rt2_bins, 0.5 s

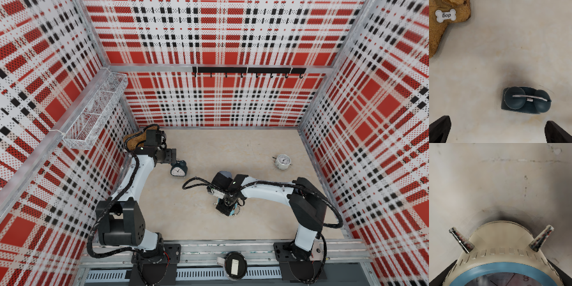R 199 2 36, 8 14 -99, 87 -50 0, 81. L 387 302 178, 57 0 -82, 0 -100 0, 91. Camera -123 76 888, 64 -2 -77, -2 -100 2

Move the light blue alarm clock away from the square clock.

0 128 128 124 128 127 128 0 128 128 128 128 128 128 0
